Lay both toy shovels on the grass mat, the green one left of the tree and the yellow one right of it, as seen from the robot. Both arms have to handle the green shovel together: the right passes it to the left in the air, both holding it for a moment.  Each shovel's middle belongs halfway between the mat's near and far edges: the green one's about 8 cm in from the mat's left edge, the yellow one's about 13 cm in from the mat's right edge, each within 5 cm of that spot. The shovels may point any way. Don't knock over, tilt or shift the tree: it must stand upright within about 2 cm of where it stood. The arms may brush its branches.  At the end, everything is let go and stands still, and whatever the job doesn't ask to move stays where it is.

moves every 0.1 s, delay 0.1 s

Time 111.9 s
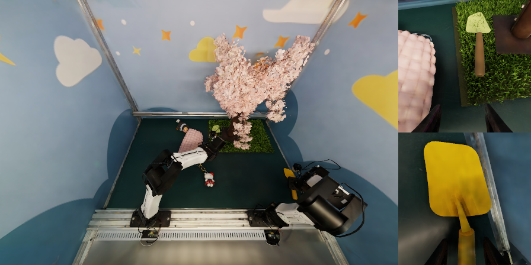C550 R656696306527593525595480475044 L526671368508568573599505486053

L503498501
L502500501
L502500501
L502500501
L502500501
L502500501
L502500500
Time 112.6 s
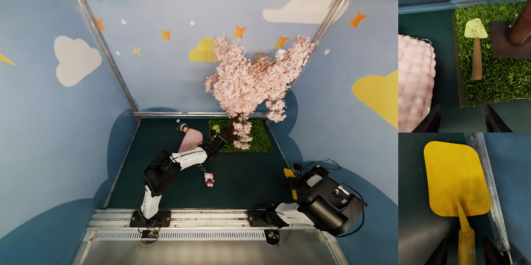C550 R656696306527593525595480475044 L526669368509567574599503485053

hold
hold
R500501500500500500491
R500501500500500500491
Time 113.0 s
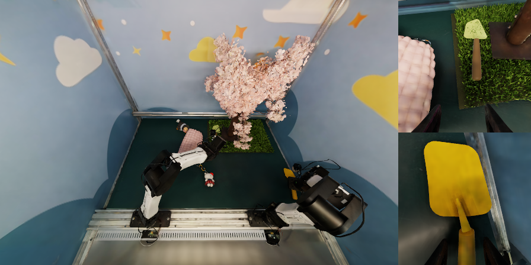C550 R656696306527593525595480475042 L526669368509567574599503485053

R500502500500500500486
R500502500500500500490
R500501500500500500469
R501500500500500499474
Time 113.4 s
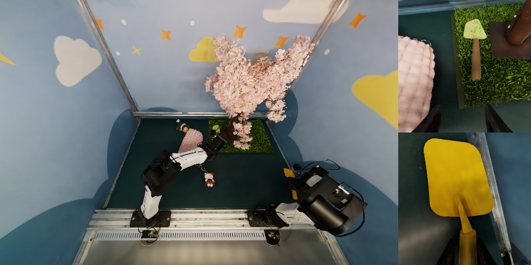C550 R656696305526593525595480475023 L526669368509566574599503485053

R499500500500500500482
R500500500500500500482
R500500500500500500482
R499497500
R498495500
R495483501
R491471501
R485459515
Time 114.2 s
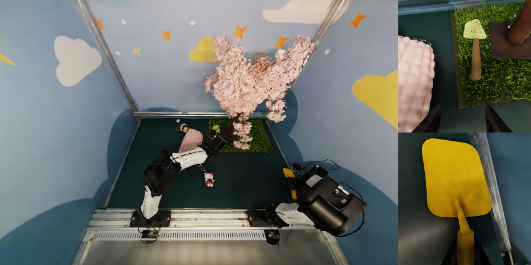C550 R655696306526593525595480476019 L526669368509566574599503485053

R484451528
R479462547501503499490
R477475556500506500490
R477489562499508501490
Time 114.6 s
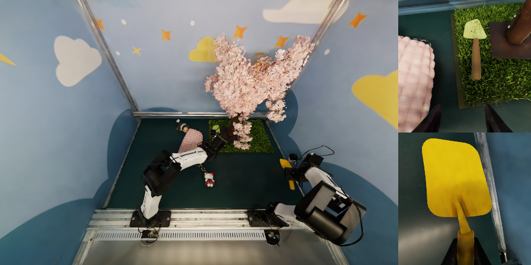C550 R648683319525592530596479482019 L526669368509566574599503485053

R482495565499510500490
R486493568501511499490
R487490571502511497490
R487489573503510497490
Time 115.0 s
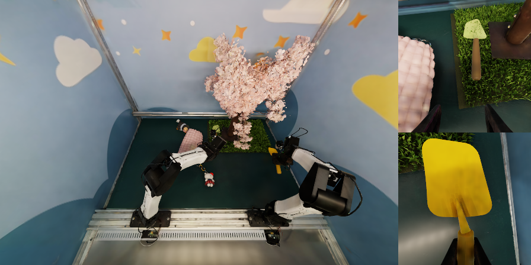C550 R638684343523593527597481484019 L526669368509566574599503485053

R486491572502509497490
R486492570502508497490
R486493569501508497490
R485493568501507497490
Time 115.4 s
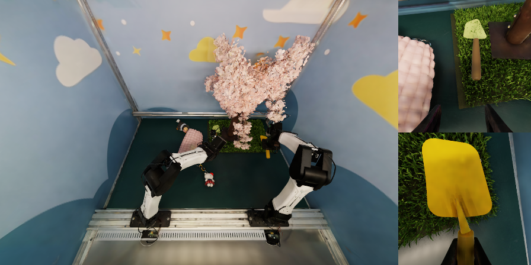C550 R631683369524592530596481481019 L526669368509566574599503485053

R485494567500507497490
R488498558499507498490
R490502549498506498490
R495510531497506497490
